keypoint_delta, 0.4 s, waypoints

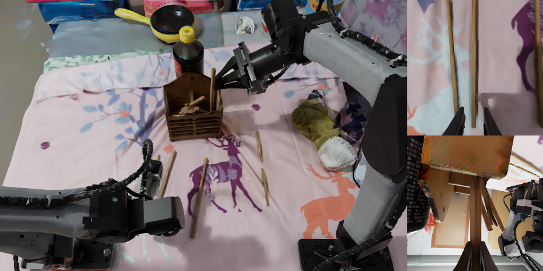R 26 521 422, -88 46 -14, 23 15 -96, 12. L -125 685 185, 9 91 40, 97 1 -24, 23. Camera 733, -1 87 49, 100 1 0

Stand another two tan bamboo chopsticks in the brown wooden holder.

R505514507495495511502499484 L500500500496500501504500499
